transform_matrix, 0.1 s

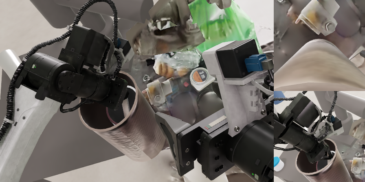R 180 -107 484, 61 74 -28, 65 -67 -37, 94. L 307 105 253, 32 -13 -94, -37 -93 0, 17. Camera 19 -172 846, 42 34 -84, 16 -94 -30
right matrix: 0.463 0.648 0.605 0.180 -0.040 -0.667 0.744 -0.107 0.886 -0.368 -0.283 0.484; gripper: 0.094
left matrix: 0.871 -0.373 0.320 0.307 -0.350 -0.928 -0.129 0.105 0.345 0.000 -0.939 0.253; gripper: 0.017

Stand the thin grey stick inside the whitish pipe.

right matrix: 0.461 0.648 0.607 0.180 -0.041 -0.667 0.744 -0.107 0.887 -0.368 -0.281 0.484
left matrix: 0.894 -0.373 0.248 0.292 -0.360 -0.928 -0.098 0.111 0.267 -0.002 -0.964 0.235; gripper: 0.015
